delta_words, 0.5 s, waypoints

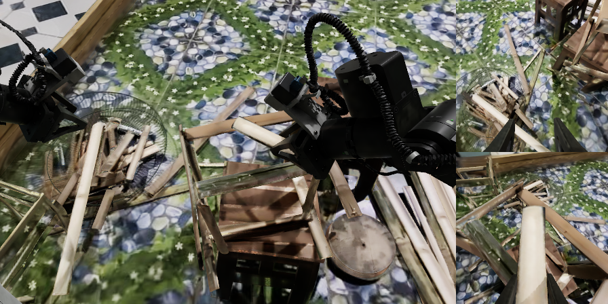R 86 443 345, -64 64 42, 52 -5 85, 29. L -283 467 427, 52 73 45, 59 7 -81, 41. Camera 961, 0 80 59, 100 0 0

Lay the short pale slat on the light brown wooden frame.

R right 14 up 6 away 17 cw 36 tipleft 7 close 5 L left 105 down 129 away 68 tipnear 11 ccw 25 tipleft 13 close 1
